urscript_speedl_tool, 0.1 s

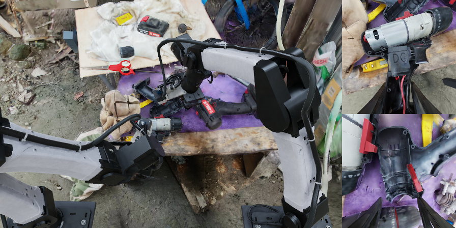R 37 659 503, -22 97 13, -38 -20 90, 64. L -84 680 318, 16 78 60, 96 3 -29, 43. Camera 703, 0 83 56, 100 0 0

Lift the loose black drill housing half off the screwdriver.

speedl(in_tool([-0.003, 0.014, -0.024, -0.04, 0.03, 0.00]), a=5) # right
rq_move(76) # right
speedl(in_tool([0.000, 0.000, 0.000, 0.00, 0.00, 0.00]), a=5) # left
rq_move(255) # left
